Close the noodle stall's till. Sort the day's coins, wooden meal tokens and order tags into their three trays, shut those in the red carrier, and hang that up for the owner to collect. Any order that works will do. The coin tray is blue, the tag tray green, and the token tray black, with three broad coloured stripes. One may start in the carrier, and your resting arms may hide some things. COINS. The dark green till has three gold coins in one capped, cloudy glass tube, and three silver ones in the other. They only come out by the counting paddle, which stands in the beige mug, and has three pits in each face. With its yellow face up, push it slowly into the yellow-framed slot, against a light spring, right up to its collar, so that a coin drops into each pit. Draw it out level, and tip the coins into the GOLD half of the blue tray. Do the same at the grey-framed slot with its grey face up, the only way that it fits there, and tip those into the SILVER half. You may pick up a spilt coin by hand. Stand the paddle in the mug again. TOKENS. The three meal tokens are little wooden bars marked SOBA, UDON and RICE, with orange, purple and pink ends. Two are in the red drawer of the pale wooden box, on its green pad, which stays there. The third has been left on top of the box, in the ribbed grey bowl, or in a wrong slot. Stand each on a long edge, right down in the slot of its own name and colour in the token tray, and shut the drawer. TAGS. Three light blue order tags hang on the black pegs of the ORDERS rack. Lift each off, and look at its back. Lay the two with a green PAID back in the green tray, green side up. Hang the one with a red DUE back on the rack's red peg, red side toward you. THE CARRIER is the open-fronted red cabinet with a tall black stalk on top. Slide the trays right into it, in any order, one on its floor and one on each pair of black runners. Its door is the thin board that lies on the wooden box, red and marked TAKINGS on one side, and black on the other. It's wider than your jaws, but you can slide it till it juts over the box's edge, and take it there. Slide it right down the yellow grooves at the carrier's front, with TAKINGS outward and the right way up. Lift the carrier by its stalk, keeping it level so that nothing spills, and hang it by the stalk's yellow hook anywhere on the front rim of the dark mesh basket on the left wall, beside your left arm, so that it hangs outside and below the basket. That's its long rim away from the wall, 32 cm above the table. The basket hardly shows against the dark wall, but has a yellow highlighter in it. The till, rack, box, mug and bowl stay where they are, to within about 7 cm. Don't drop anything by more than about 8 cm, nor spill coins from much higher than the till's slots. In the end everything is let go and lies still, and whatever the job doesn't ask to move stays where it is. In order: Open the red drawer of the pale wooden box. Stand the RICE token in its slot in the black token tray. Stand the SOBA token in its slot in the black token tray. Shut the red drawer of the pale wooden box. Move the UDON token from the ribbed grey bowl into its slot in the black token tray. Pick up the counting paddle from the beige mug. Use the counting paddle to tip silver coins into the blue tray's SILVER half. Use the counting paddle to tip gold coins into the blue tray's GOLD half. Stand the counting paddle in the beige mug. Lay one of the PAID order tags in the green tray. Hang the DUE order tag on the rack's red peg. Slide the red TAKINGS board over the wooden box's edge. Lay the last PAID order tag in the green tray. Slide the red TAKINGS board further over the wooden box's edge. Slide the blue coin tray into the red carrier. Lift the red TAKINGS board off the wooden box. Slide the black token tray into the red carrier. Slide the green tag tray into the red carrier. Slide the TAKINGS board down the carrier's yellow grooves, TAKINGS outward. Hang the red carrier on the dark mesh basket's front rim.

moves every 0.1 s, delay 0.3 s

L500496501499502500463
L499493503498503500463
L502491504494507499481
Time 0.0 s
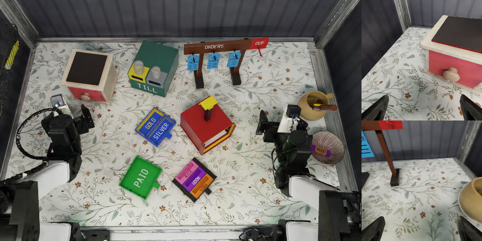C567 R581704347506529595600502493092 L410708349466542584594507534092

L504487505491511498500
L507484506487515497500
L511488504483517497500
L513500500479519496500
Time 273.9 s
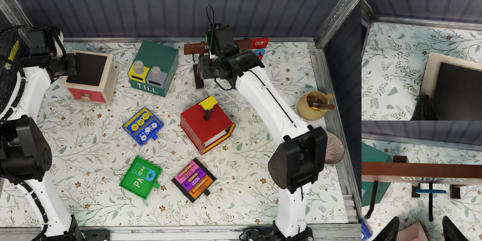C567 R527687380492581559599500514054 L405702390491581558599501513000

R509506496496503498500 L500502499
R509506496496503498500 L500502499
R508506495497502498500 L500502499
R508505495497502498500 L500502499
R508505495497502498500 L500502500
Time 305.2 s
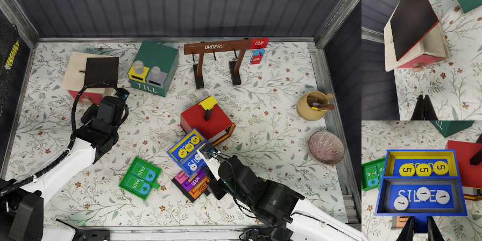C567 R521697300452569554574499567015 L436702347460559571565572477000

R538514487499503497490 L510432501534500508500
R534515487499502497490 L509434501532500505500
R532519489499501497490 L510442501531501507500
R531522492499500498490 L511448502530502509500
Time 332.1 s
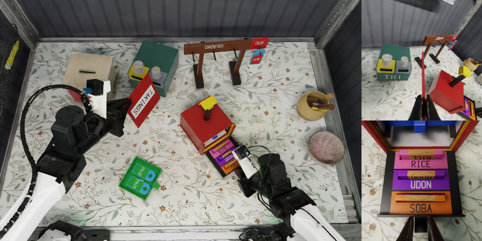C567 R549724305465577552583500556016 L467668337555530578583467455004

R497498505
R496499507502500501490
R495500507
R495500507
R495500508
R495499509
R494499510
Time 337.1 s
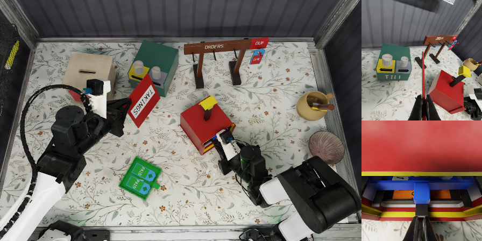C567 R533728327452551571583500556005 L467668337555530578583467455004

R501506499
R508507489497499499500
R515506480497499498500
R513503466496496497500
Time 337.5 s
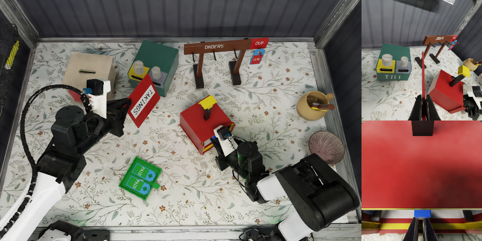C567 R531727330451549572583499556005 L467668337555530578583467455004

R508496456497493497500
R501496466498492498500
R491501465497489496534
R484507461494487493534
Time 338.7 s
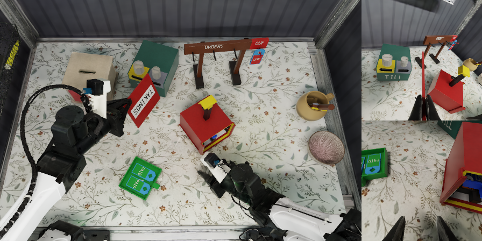C567 R520719305436553556565498576038 L467668337555530578583467455004

R483498476496493496500
R481499482497495496500
R476500485497497496500
R468499484498496496500
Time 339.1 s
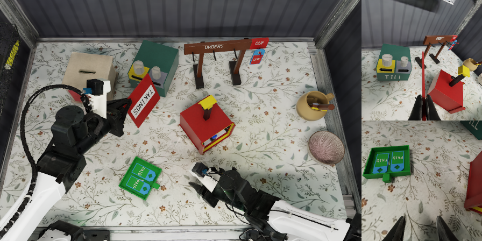C567 R512718297432557545555499584038 L467668337555530578583467455004

R476500488498498497500
R477498495500500498500
R477498498500501499500
R474498499501501500500
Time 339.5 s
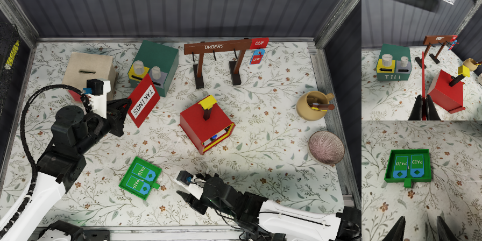C567 R501716289429560537546500589038 L467668337555530578583467455004

R476496499
R482500502
R486503505
R490507505
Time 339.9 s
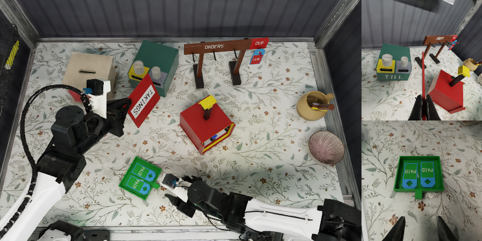C567 R493716287429561536545499590038 L467668337555530578583467455004

R492506505
R493501504
R494499504501500502500
R495500503
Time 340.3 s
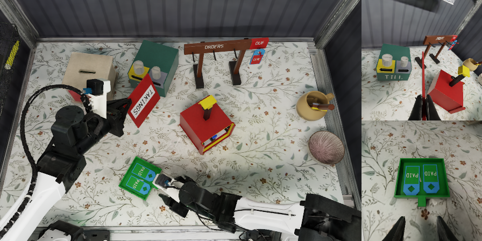C567 R489718288430562536545499589038 L467668337555530578583467455004

R496504503
R496507502500500500500
R497505502
R498501502
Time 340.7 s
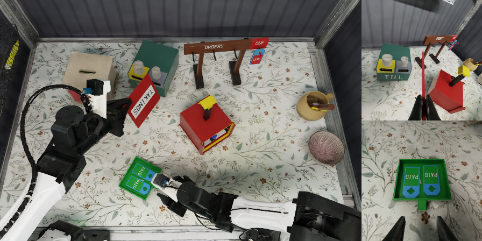C567 R487719288430561537546499589038 L467668337555530578583467455004

R498498502
R498497502
R498498502
R499498502
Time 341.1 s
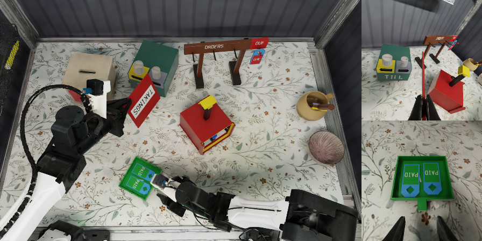C567 R487721288431562536546499589038 L467668337555530578583467455004

hold
hold
hold
hold
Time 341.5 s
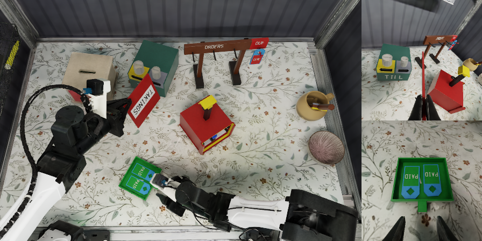C567 R487721289430561537546499589038 L467668337555530578583467455004

R498504503
R497508507501499499500
R495513508
R493513507
R492511504
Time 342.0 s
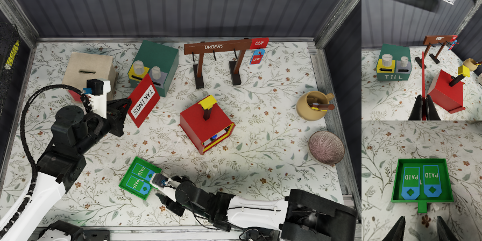C567 R486721289430561537546499589038 L467668337555530578583467455004

R492508503
R492507504
R493507504
R494507504
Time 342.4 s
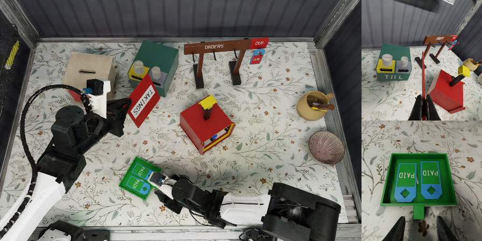C567 R485726291431563537546498589038 L467668337555530578583467455004

R495507503
R496504502
R498502501
R499500499
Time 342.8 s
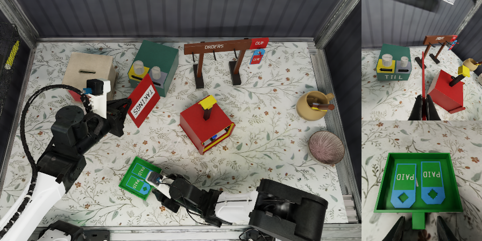C567 R483729292431562537546498589038 L467668337555530578583467455004

R499500496
R499501496
R500501497
R500501498500500500462
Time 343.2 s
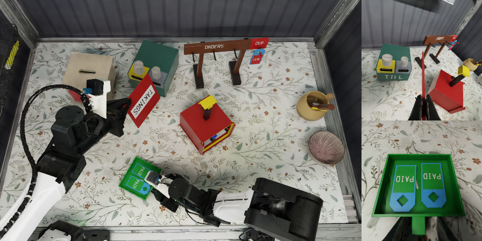C567 R482730292430561537546498589038 L467668337555530578583467455004

R500501498500500500462
R500501498500500500485
R500502498500500500486
R500502498500500500486
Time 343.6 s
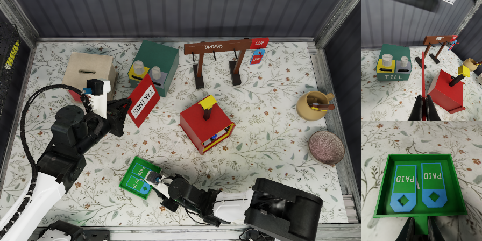C567 R482729292430561537546499589016 L467668337555530578583467455004

R501501498500500500486
R502493501
R504484503
R507475505500502500490
R508467506500504500490
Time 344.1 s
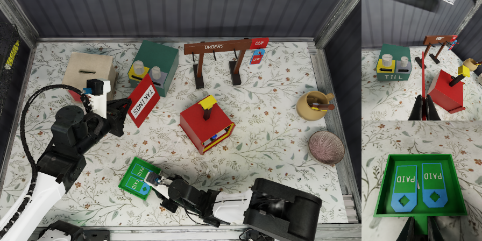C567 R481729292429561537545499589015 L467668337555530578583467455004

R519466506499507500490
R532471506498510498490
R531482505497509497490
R537485504497511497490
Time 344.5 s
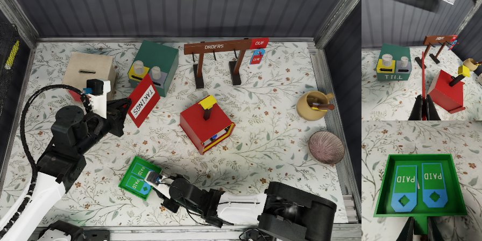C567 R483724291430561537545499589015 L467668337555530578583467455004

R542485504496513496490
R549479504497515497490
R551474507498517499490
R553481506498516498490
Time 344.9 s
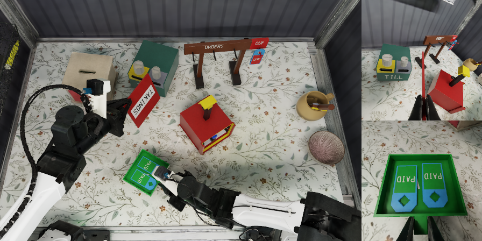C567 R489714293431560542552500585015 L467668337555530578583467455004

R556491505497515496490
R547501503497512494490
R547503502498511494490
R548504501499511495490
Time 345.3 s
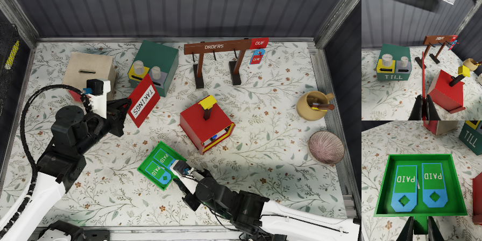C567 R501702294435556551563502578015 L467668337555530578583467455004

R543504501499509496490
R545503501501508496490
R547505500501507495490
R541508499501506494490
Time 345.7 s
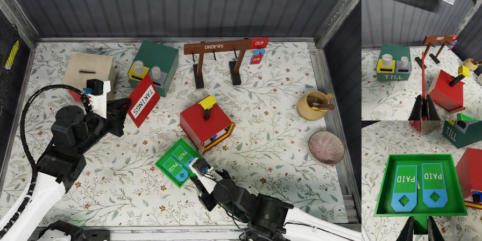C567 R512700294440558556569502572015 L467668337555530578583467455004

R542509497501505495490
R544512496500504495490
R538515497499504494490
R538516495499503495490
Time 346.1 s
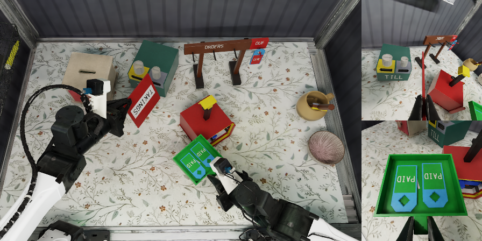C567 R525697295444554563575501566015 L467668337555530578583467455004

R537518494498501495490
R533519495498501495490
R532524493497500495490
R527531491495497495490
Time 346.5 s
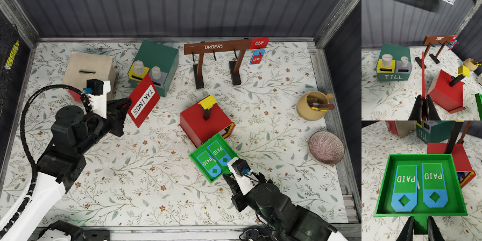C567 R535697296448553567579500561016 L467668337555530578583467455004

R522530491495496496490
R516531491494494497490
R505529489495490498490
R505528491495491499490
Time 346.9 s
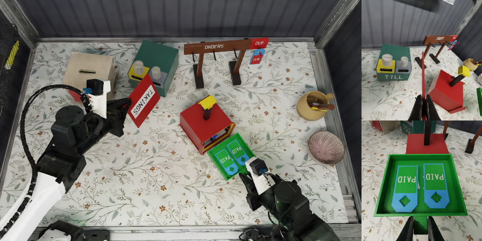C567 R550702297458554573586498551015 L467668337555530578583467455004

R500521491497491500490
R492511497499491501490
R487505502500492501490
R487502506500494501490
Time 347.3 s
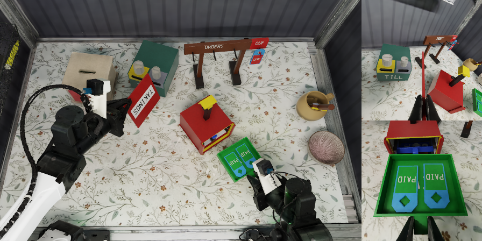C567 R556710297460559570587499550016 L467668337555530578583467455004

R490500509501497501490
R494496511503500501490
R495494511504501502490
R496494511504501502490
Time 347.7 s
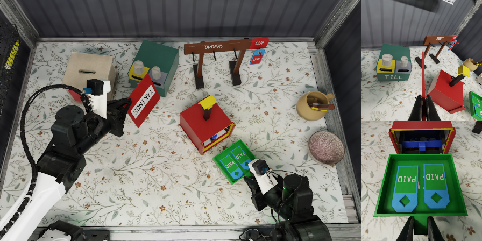C567 R553713297456562565583500556016 L467668337555530578583467455004

R496494511504501502490
R497495508503501502490
R498495505503501502490
R499496503
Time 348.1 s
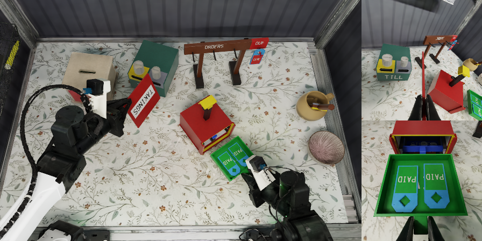C567 R552712299455561566583500557016 L467668337555530578583467455004

R499497502
R499498501
R500498501
hold
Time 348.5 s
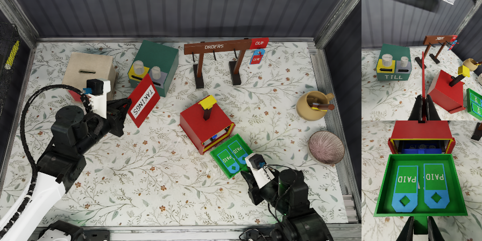C567 R551711301455560567583499556016 L467668337555530578583467455004

hold
hold
hold
hold
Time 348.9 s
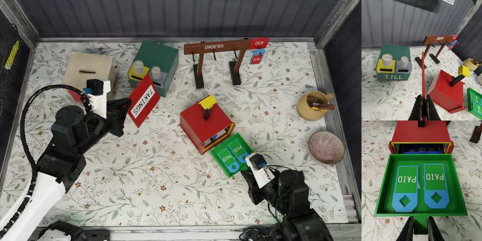C567 R551710301455558568583499556016 L467668337555530578583467455004

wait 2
R498501502499499500490
R497501505
R496502507498500499490
R495502508
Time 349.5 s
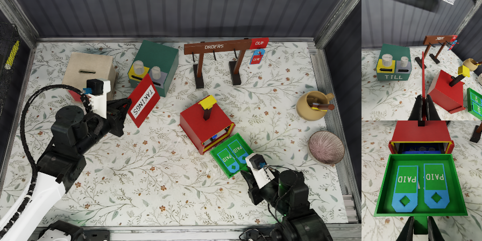C567 R551711301455558568583499556016 L467668337555530578583467455004

R496499509
R497497511501501498490
R498497511
R498497509
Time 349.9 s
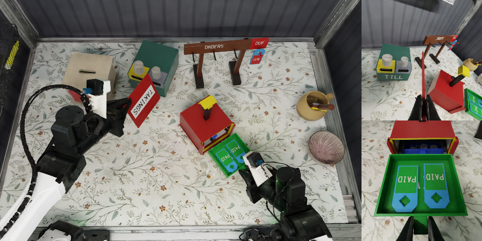C567 R550712302455561565583501556016 L467668337555530578583467455004

R500494508502502499490
R501492507503502499490
R501493505
R501494504
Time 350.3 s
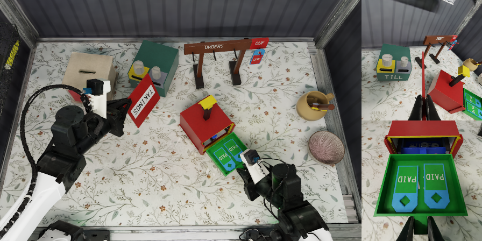C567 R549714304455562564582501557016 L467668337555530578583467455004

R501494504
R501494504
R500494504
R500494503
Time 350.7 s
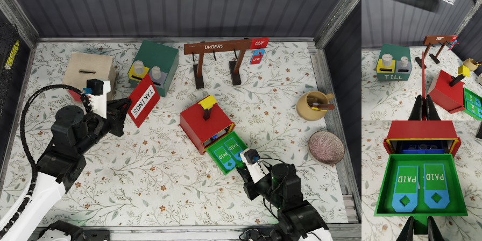C567 R549714304456562565583500556016 L467668337555530578583467455004

R500497501
R500499500
hold
hold
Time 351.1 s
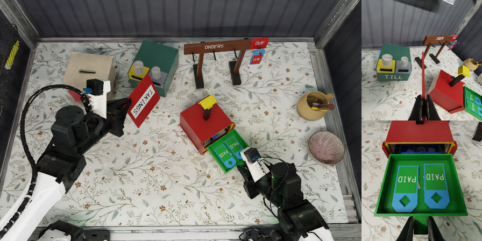C567 R549712305457561566583499555016 L467668337555530578583467455004

R499499502
R498498503502500501490
R497497505
R495497506
R495499507
R495500508
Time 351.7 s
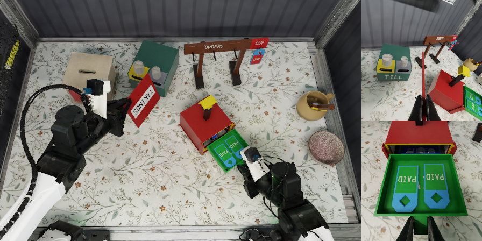C567 R549712306457561567583499555016 L467668337555530578583467455004

R495498509
R494496510
R494495511
R495495509
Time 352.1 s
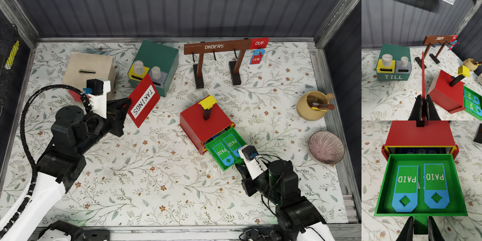C567 R548713307457561566583499556016 L467668337555530578583467455004

R495497508501500501490
R494499507
R495499506500500500490
R496498504
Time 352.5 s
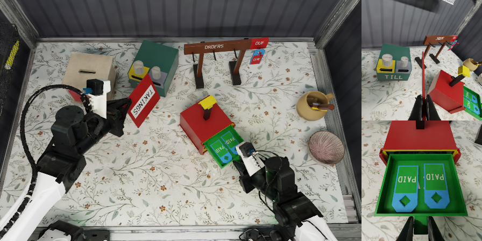C567 R546713309457562566583499556016 L467668337555530578583467455004

R499498503
hold
hold
R498498505502501500490
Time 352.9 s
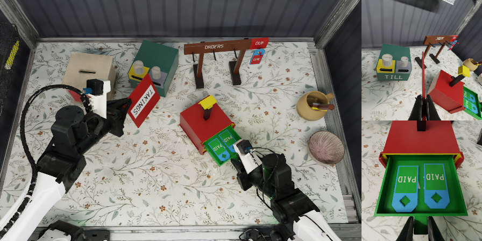C567 R545713311456562565583499556016 L467668337555530578583467455004

R496496510503501501490
R491496515503501501490
R488495519503501501490
R485494522503500501490
R485496523503501501490
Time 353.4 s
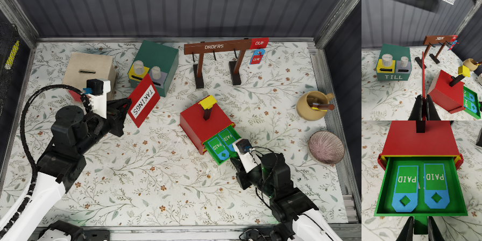C567 R544713312457561566583499556016 L467668337555530578583467455004

R485496523
R485497523
R487498519501500500490
R489500516
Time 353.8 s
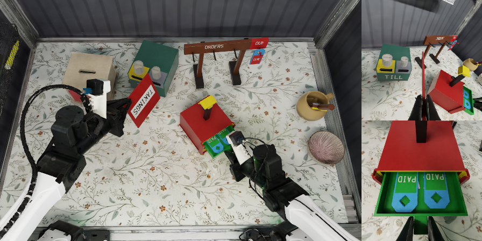C567 R540713318457561566583499556016 L467668337555530578583467455004

R493500509500500500514
R497501504500500500513
R499500501500500500512
R500502499
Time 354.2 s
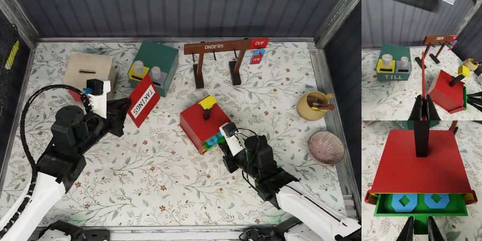C567 R536713324457561566583498556016 L467668337555530578583467455004

R501503498
R501504498
R503503494501499502500
R506501490502499505500
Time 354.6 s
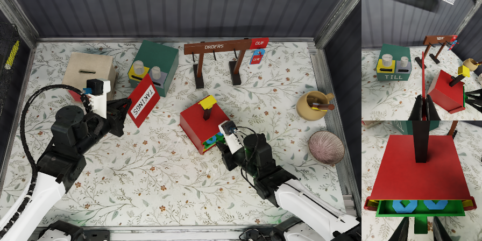C567 R535712325456560567583498556028 L467668337555530578583467455004

R511502484506499507500
R515502479508500509500
R505501488507499507479
R493498500505497505479
R487497512503498503490 L502497500499499498497
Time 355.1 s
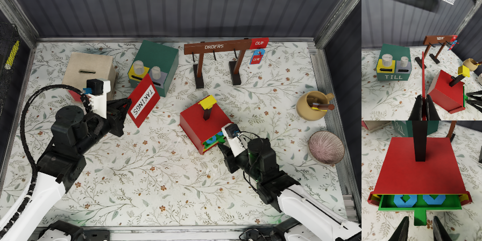C567 R537712323454555570583499555028 L467668337555530578583467455004

R487499516 L503494500497498497497
R486497518 L504494499493497493497
R486496519 L505495498490496489497
R488497515 L506500497485495485497
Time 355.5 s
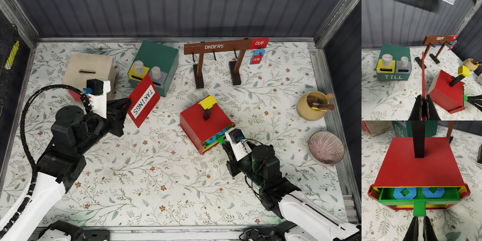C567 R537713323453551572583500555005 L467668337555530578583467455004

R491498512501500500500 L506505497482494483497
R494498508 L505507498480493482497
R495500507 L506509499479492481497
R498502503 L506511498478492481497
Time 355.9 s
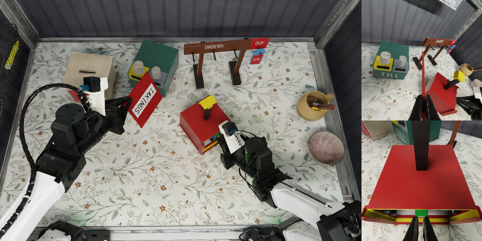C567 R533713328451550571583500556005 L467666338554531578581458460004

R499503501 L506511498477492481497
R507506490498499498500 L507509497477493480497
R515509481497498496500 L508507496478494480497
R520501472499498494500 L508507495478494480497
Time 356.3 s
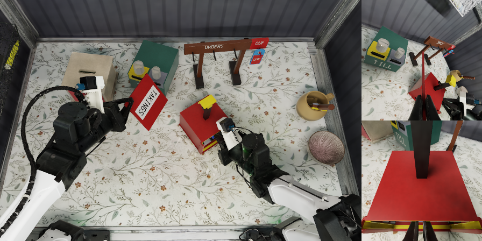C567 R531712331451549572583500556005 L468667337554535576573436478004

R523496465501497492500 L508507495478494480497
R514487469505494490532 L508506495479494481497
R507484475507492487532 L507506496481495483497
R502489481506492486517 L507506496483496485497
